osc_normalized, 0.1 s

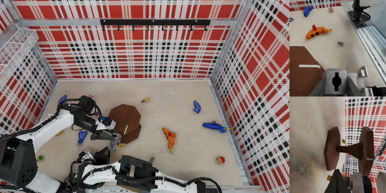R 212 117 56, 94 -21 -26, 24 -12 96, 0. L 229 75 164, -19 -82 -53, -97 22 1, 30. Camera -124 -61 876, 64 -1 -77, -1 -100 1

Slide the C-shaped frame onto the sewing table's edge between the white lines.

[0.000, 0.000, 0.000, 0.000, 0.000, 0.000, 1.00, 0.000, 0.000, 0.000, 0.000, 0.000, 0.000, 1.00]
